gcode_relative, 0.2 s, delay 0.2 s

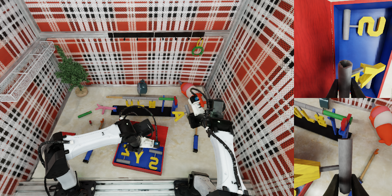R 298 -297 233, 66 25 -71, 34 -94 -1, 19. L 186 -22 134, 20 -14 -97, -96 18 -22, 19. Camera -124 -61 882, 65 -1 -76, -1 -100 0

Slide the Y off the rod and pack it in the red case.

T1 G91 G1 X0.0 Y0.0 Z0.0 A0.0 B0.0 C0.0 S14.3
T2 G91 G1 X0.6 Y-2.3 Z-0.1 A0.0 B-0.2 C0.0 S16.2
